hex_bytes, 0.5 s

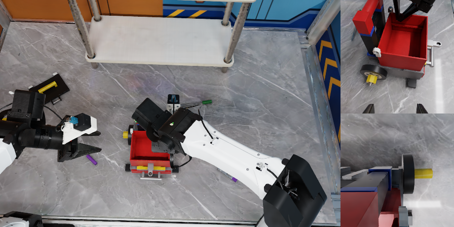R 21 784 294, 1 95 31, 100 0 -3, 3. L -178 741 273, 82 57 12, 14 0 -99, 43. Camera 890, 2 90 43, 100 -2 0

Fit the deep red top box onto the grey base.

8137F07DD81480A819CD07E67F37E97FC7DD7F78E8
